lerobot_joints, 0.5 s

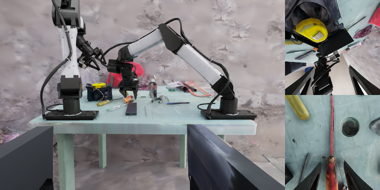R joints 62 140 117 -63 22 76, 283 95 19, 36 -11 -93, -25 -97 1, 51. L joints 11 97 86 -78 41 -58, 325 260 192, 14 -63 -76, 90 -23 36, 81. Camera -657 30 236, 98 0 -21, 0 -100 0
{"right_j1.pos": 62.2, "right_j2.pos": 140.1, "right_j3.pos": 117.0, "right_j4.pos": -62.9, "right_j5.pos": 22.1, "right_j6.pos": 76.1, "right_grip.pos": 56, "left_j1.pos": 10.9, "left_j2.pos": 97.3, "left_j3.pos": 86.0, "left_j4.pos": -77.5, "left_j5.pos": 41.0, "left_j6.pos": -58.3, "left_grip.pos": 88}

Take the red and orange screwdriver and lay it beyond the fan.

{"right_j1.pos": 62.3, "right_j2.pos": 140.1, "right_j3.pos": 117.9, "right_j4.pos": -63.4, "right_j5.pos": 22.1, "right_j6.pos": 76.2, "right_grip.pos": 0, "left_j1.pos": 10.9, "left_j2.pos": 97.3, "left_j3.pos": 86.2, "left_j4.pos": -77.7, "left_j5.pos": 41.0, "left_j6.pos": -58.3, "left_grip.pos": 66}
